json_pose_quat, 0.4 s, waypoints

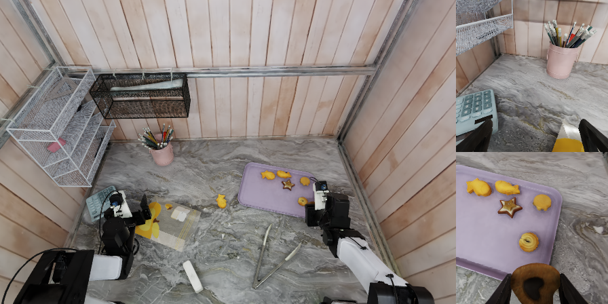R 340 -329 88, 74 -2 -67, 1 -100 4, 48. L 370 328 115, 97 15 -19, 16 -99 5, 93. Camera -61 -26 894, 64 0 -77, -2 -100 -2
{"right": {"position": [0.340, -0.329, 0.088], "rotation": [0.016, 0.913, 0.015, 0.406], "gripper": 0.048}, "left": {"position": [0.370, 0.328, 0.115], "rotation": [0.032, -0.766, -0.075, -0.637], "gripper": 0.093}}

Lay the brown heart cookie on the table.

{"right": {"position": [0.286, -0.369, 0.071], "rotation": [0.038, 0.918, -0.048, 0.392]}}
